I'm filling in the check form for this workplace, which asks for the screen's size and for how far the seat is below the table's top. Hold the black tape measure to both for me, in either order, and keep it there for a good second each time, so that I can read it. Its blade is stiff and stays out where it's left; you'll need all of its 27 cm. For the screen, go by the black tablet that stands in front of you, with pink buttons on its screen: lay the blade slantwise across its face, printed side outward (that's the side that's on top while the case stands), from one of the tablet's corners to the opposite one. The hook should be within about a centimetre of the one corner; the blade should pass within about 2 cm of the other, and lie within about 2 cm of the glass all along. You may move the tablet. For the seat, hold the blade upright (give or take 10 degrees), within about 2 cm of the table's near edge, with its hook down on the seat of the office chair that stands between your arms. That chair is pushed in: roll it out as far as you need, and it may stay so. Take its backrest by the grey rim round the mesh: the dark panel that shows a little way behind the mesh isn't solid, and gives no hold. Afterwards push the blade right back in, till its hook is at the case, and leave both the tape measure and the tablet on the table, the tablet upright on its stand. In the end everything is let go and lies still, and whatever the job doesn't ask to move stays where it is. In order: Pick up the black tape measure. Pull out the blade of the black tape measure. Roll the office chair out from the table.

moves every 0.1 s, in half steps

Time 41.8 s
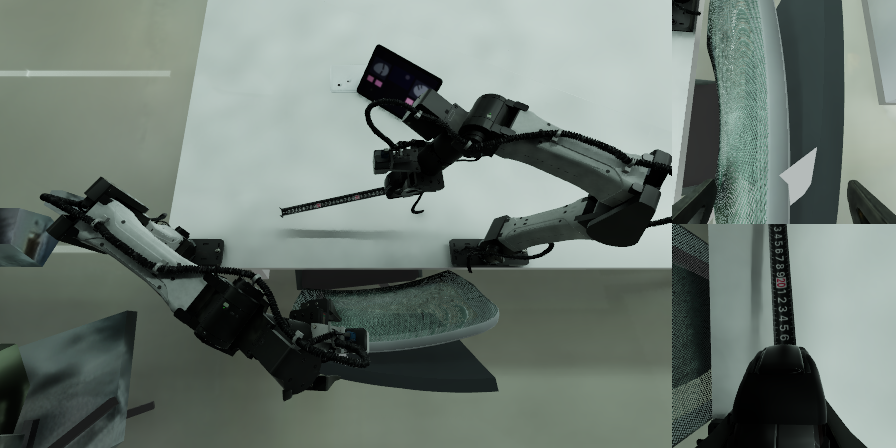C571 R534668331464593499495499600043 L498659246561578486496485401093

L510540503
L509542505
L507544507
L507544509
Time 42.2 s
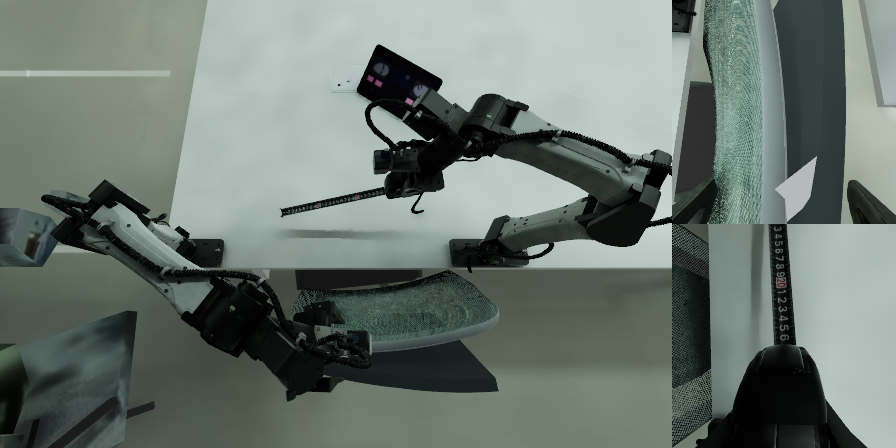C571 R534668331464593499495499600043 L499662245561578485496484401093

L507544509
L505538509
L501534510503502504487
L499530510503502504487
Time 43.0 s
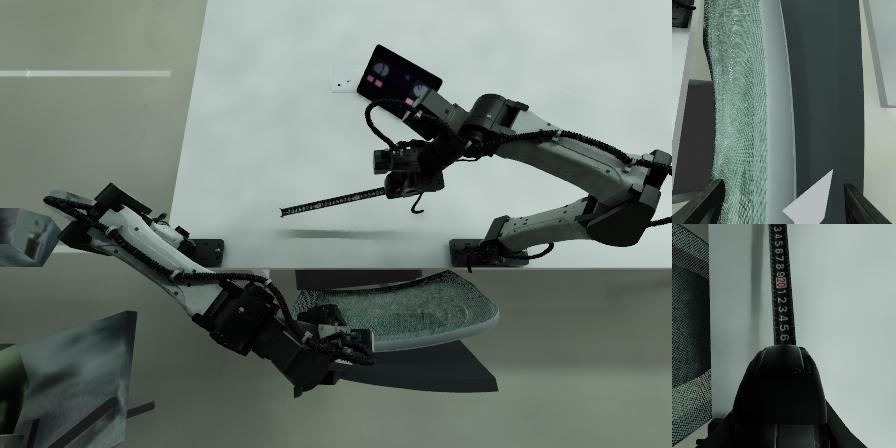C571 R534668331464593499495499600043 L500666246561578487497485401081

L497512505502504502480
L496504501500504502480
L498498498500502500490
L500494498
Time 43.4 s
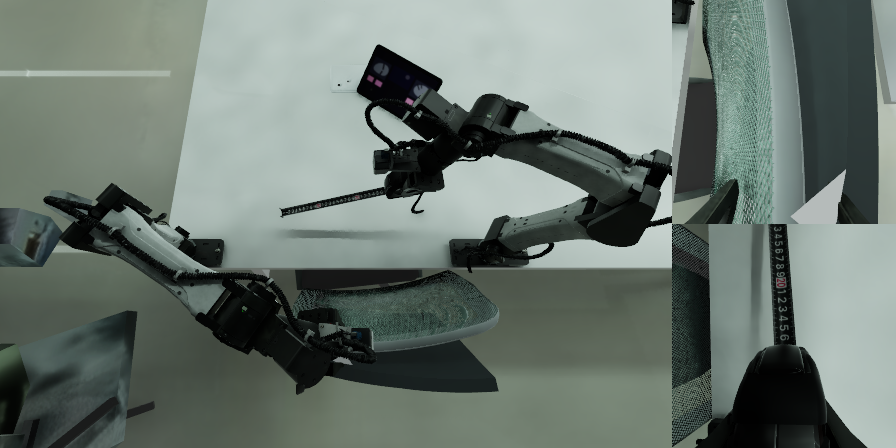C571 R534668331464593499495499600043 L500668246560579487496486401062

L500494500
L500494500
L500494500498500498460
L500494500498500498460
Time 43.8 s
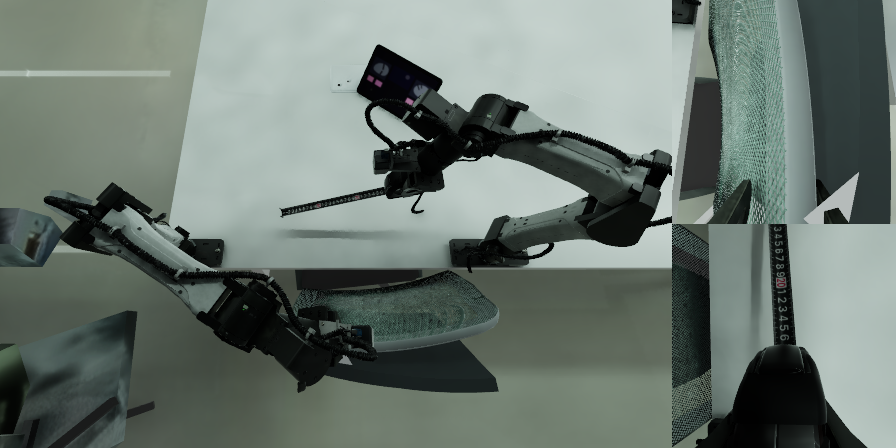C571 R534668331464593499495499600043 L500668248560579489497488401037

L499492490496502499460
L498492486494502499470
L498492484492500499473
L498492486492500499473
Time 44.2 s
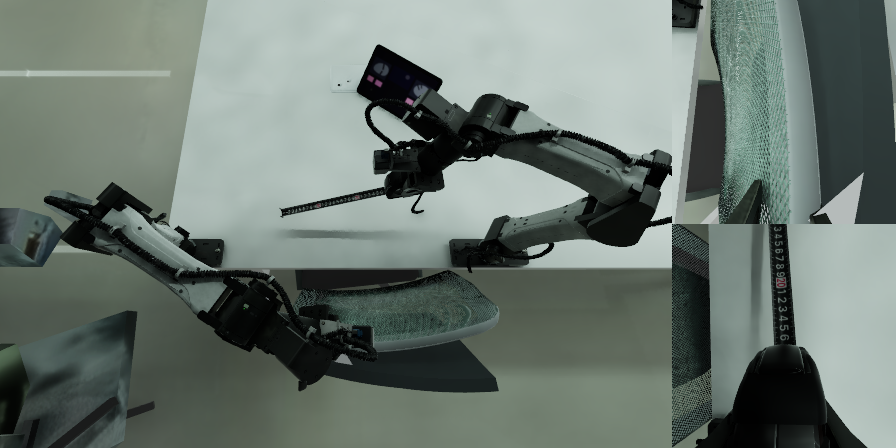C571 R534668331464593499495499600043 L501668248560579490496490401028

L498492488490500499473
L498494488490500499490
L498494488492500499490
L498494488492500499490
L498494488492500499490
L498494488492500499490
L499494490492500499490
L499494490492500499490
L501494490492500499490
L501494490492500501490
L501494490492500501490
L501494490492500501490
L501494490492500501490
L501494490494500501490
L501494490494500501490
L501494490494500501490
L501494492494500501490
L501494492494500501490
L501494492494500501490
L501494492494500501490
L501494492
L501494492
L499494492
L501496492
L499496492
L499496492
L499496462
L501496431
L501496433
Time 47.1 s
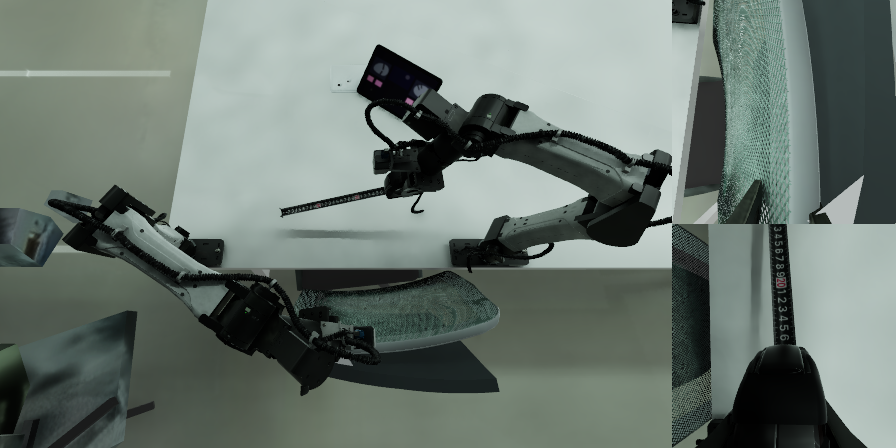C571 R534668331464593499495499600043 L501668247559580492500490401028

L500496409494504497490
L493496390495508495490
L495496402495510495490
L493498392495512495490
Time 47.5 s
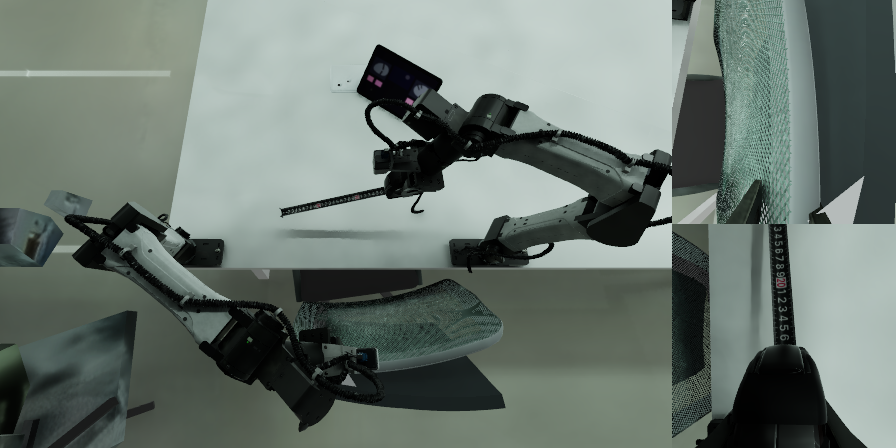C571 R534668331464593499495499600043 L501667238559580493503489401028

L492498384495514495490
L501500405497512494490
L502500399497512492490
L503500401497512492490
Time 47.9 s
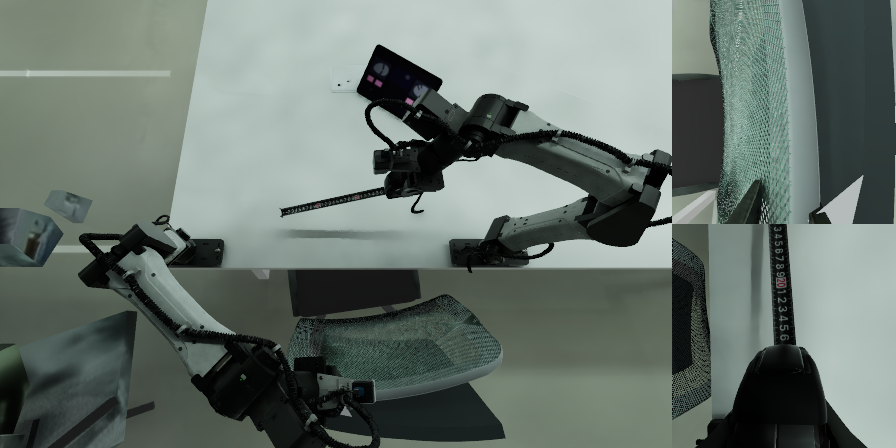C571 R534668331464593499495499600043 L500667227558581492502489401028

L510500412497510490490
L511500416497510490490
L510502422499510490490
L512500428499510490490
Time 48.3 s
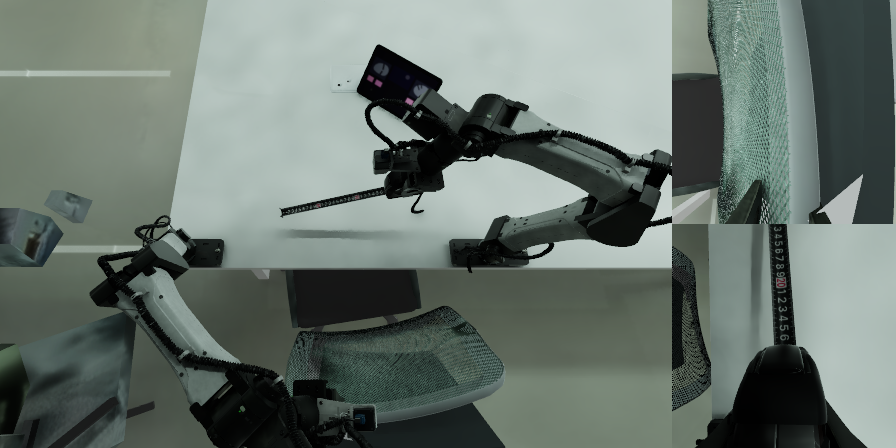C571 R534668331464593499495499600043 L500667218557582491502488401028

L511502434498510488490
L510502442498510488490
L511500446498510488490
L513500446498510488490
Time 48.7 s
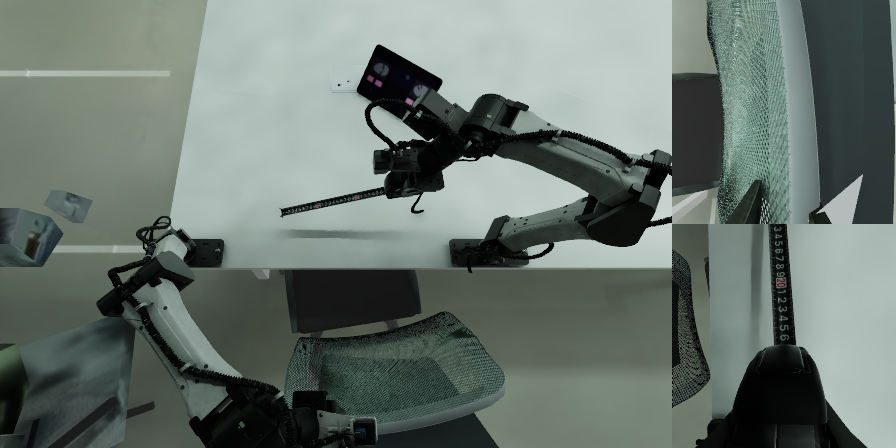C571 R534668331464593499495499600043 L499667215557582491501488401028

L513500446498510488490
L511500444498510488490
L510500442498510488490
L509500446498510486490
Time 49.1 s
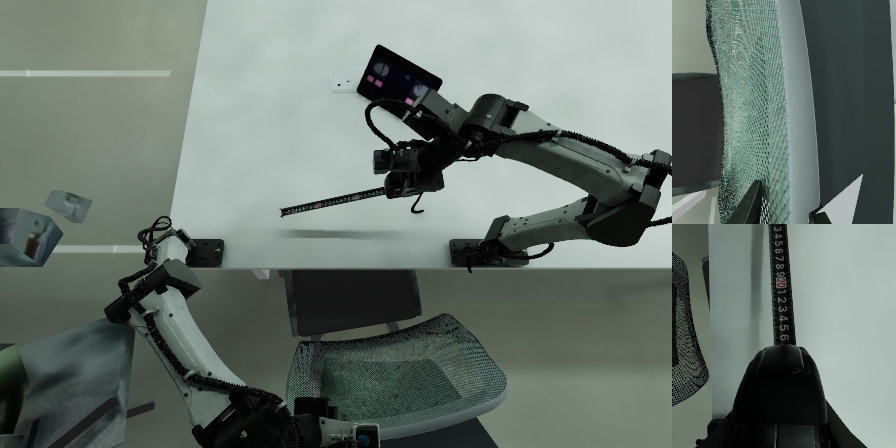C571 R534668331464593499495499600043 L500667212556582492502489401028

L507500451498510486490
L506500455498510486490
L510500458498510486490
L511500460498510486490
L511500460498510486490
L510500458498510486490
L510500458498510486490
L511500460498510486490
R498500470490500499490 L508500473499506490540
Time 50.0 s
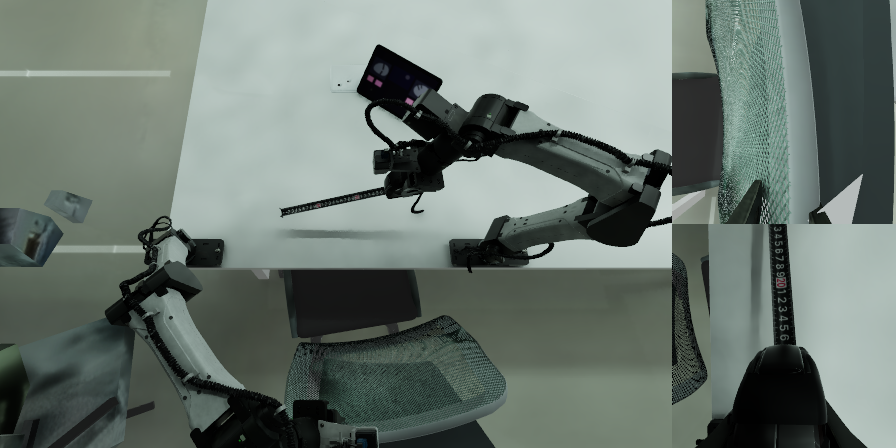C571 R534668331464593499495499600043 L500667211556582491503487401031

R498500438482502498490 L504500485499504496540
R498502411473502496490 L500502502506504499540
R502500423473502496490 L498520531528510496510
R509496418469506496490 L496510529538516495500
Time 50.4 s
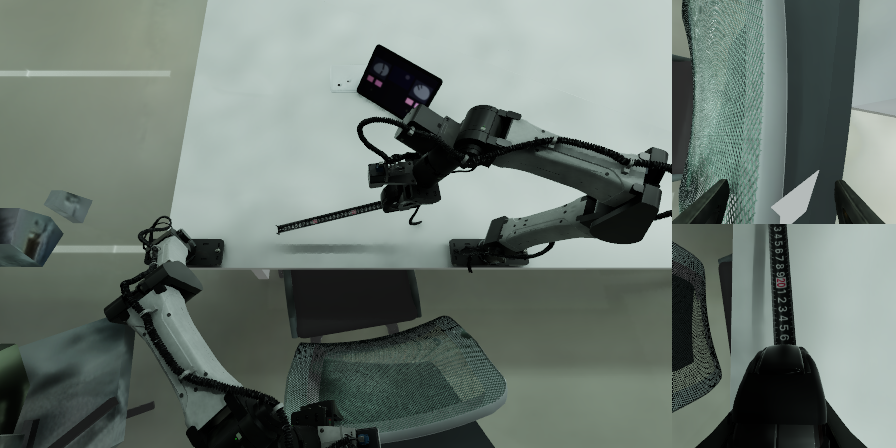C571 R531669323465593493493505600043 L500664206555581480510469405075

R514494409467510492490 L494496527543518492500
R515496389460510491490 L491480523545522490500
R518494409466508490490 L496514533553520491500
R520492412462512487490 L490546560568516495500
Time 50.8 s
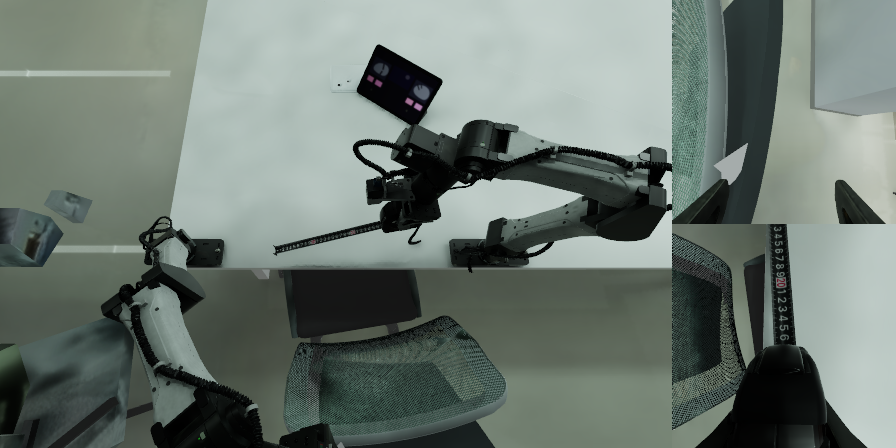C571 R531669311466593483496517598043 L497646198557573462502452412076

R518490411459516483490 L492568590582508497500
R518490411462514485490 L502568601584504495500
R515482415457514480490 L500552605582504491500
R512478426452518472490 L497548611584504491500
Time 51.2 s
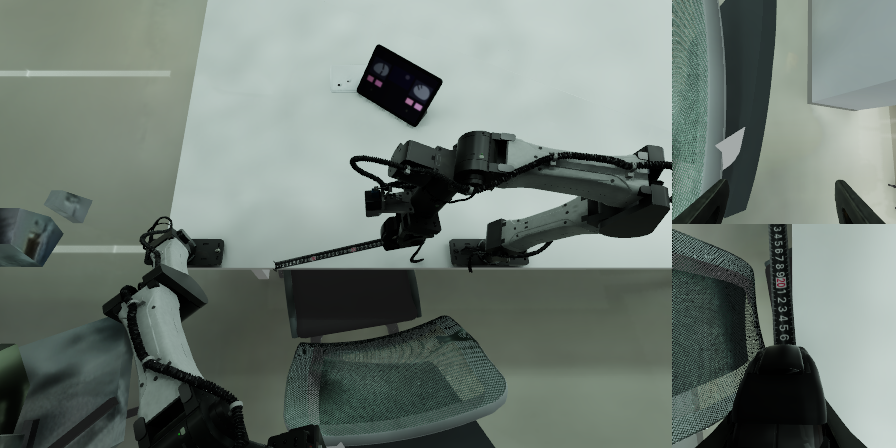C571 R531668301469591472502530595043 L493643199556574461502452412076

R508472442451522466490 L503552611583504489500
R502466453448522463490 L509544610581504485500
R505470463452522462490 L510518622578502479500
R512476466452520462490 L508492636577502475500
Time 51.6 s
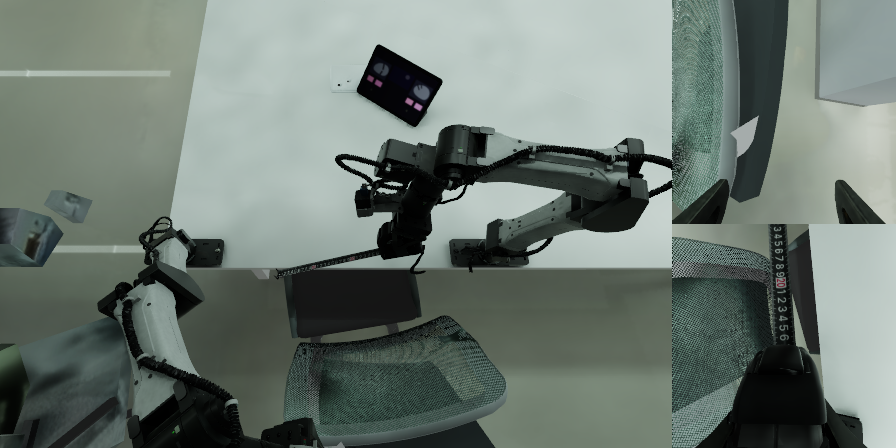C571 R528666298477589459515544588043 L490642202553576463503455411076

R518482471459518467490 L514480633573502472500
R522486471459520465490 L515478641575502472500
R520486469456522462490 L512488648579500471500
R518490471452528458490 L509492654581500473500
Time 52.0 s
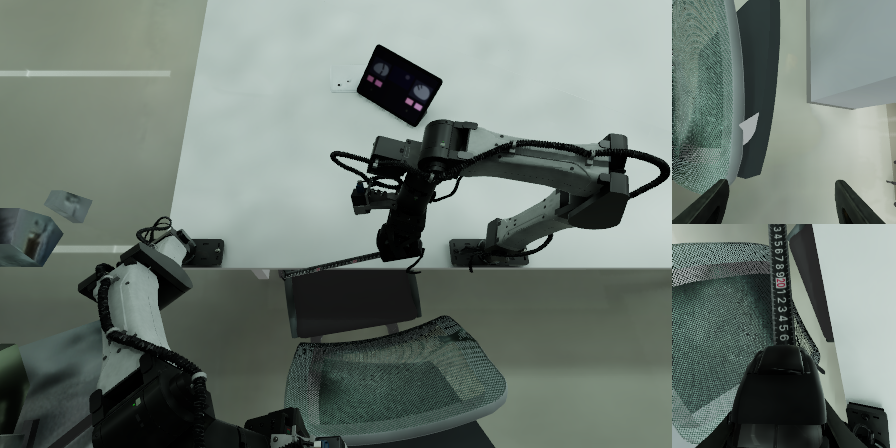C571 R528667297484585451528552580043 L486632207556573461500452412076

R516494472450530456490 L510490660581498471500
R518494471450532456490 L514490662579496469500
R522488469457524463490 L526516644581496471500
R524492467456524462490 L525522642581494471500
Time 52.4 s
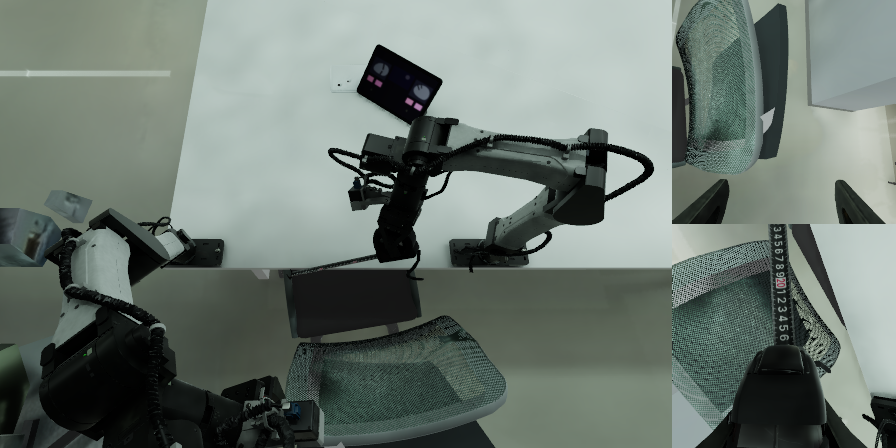C571 R527669297486580442543558569043 L481623217559570461499452412076

R528494466454528458490 L523520642579494471500
R528500466449534450490 L517516653579494471500
R528500466451534450490 L510512666579492469500
R526492466458526459490 L518520647579492469500
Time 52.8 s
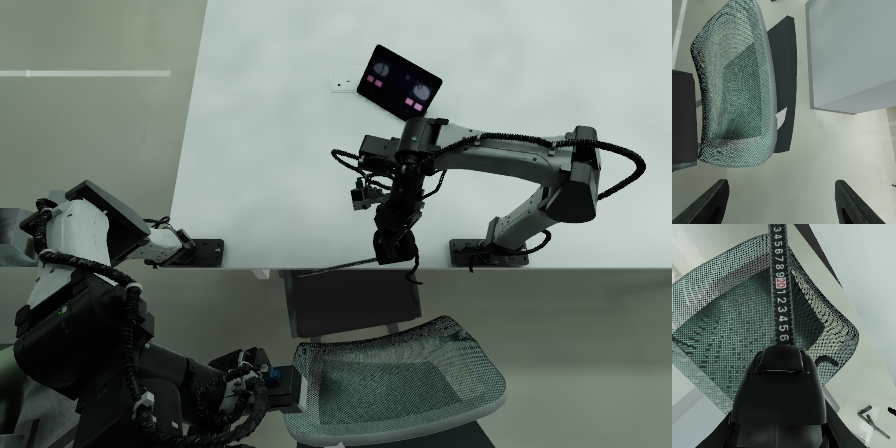C571 R527672297487575435558559557043 L477619227562568462498453412076

R524486467461524463490 L514532645579492471500
R524484468459526463490 L512540648581492473500
R522486471463522467490 L520552634584492477500
R523486473466518470490 L530544617580492477500
